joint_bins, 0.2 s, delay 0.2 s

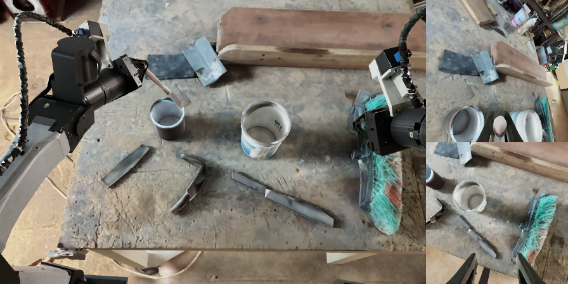R joints -7 78 99 -82 -15 -22, 292 -268 323, 50 21 -84, 34 -94 -3, 46. L joints -10 85 66 -12 15 -39, 438 154 245, 77 -41 -50, 1 -77 64, 12. Camera 5 -17 864, 40 2 -92, 5 -100 0

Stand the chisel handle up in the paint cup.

123 127 128 127 134 134 127 129 128 128 128 128 132 0
